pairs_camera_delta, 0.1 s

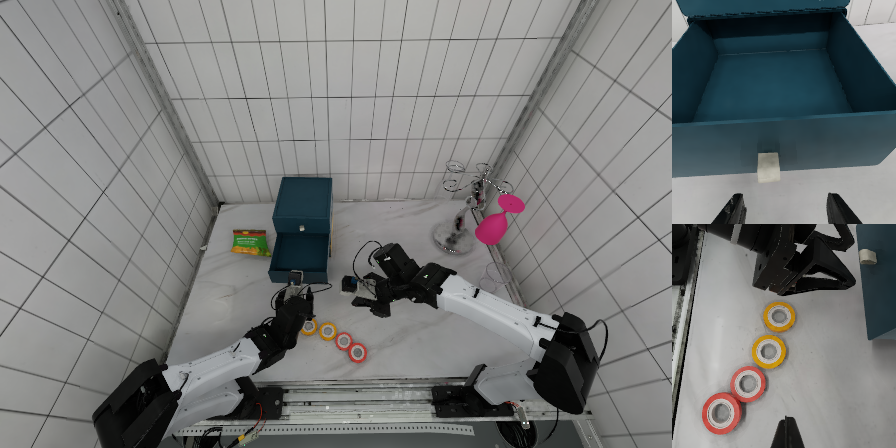R 54 215 744, -67 45 60, 2 -79 61, 0. L -108 198 825, 7 -43 90, 100 8 -4, 50. Camera 875, -1 -64 -76

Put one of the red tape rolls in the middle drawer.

R: position x=-5 y=+16 z=+8 rotation rx=+0.6 ry=+2.7 rz=+6.3 grip=+22 | L: position x=-12 y=+24 z=+2 rotation rx=-7.9 ry=+0.0 rz=+3.4 grip=+2
